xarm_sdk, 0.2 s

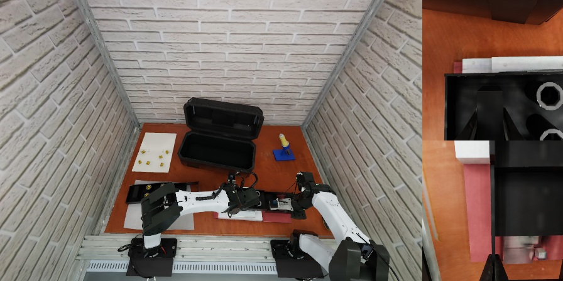R 144 -287 61, 3 19 -98, 100 -4 2, 3. L 197 -28 82, 50 -3 -86, -5 -100 1, 23. Camera -118 60 895, 63 0 -78, 1 -100 1
right.set_servo_cartesian([143.8, -287.2, 60.9, 179.0, -10.8, 87.7])
right.set_gripper_position(26)
left.set_servo_cartesian([196.8, -27.8, 81.9, 179.3, -30.2, -2.3])
left.set_gripper_position(209)

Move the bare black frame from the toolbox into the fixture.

right.set_servo_cartesian([146.5, -285.9, 60.9, 177.4, -11.4, 88.1])
right.set_gripper_position(0)
left.set_servo_cartesian([200.4, -24.9, 85.4, 181.0, -32.6, -3.2])
left.set_gripper_position(0)
